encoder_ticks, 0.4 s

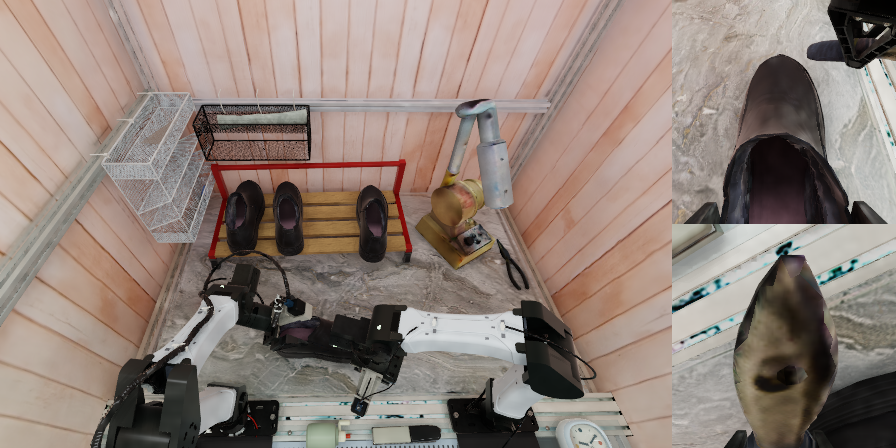R joints 73 97 70 -64 -1 -81, 82 -23 80, -4 -1 -100, 43 90 -3, 33. L joints -7 71 37 -50 57 82, 171 142 119, -3 -84 -54, -100 4 0, 68. Camera -120 78 871, 64 -2 -77, -1 -100 1
2875,3155,2843,1318,2035,1121,33,1973,2858,2471,1477,2695,2985,68

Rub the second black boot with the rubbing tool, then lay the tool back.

2883,3178,2843,1304,2004,1111,0,1974,2855,2466,1494,2683,2978,28
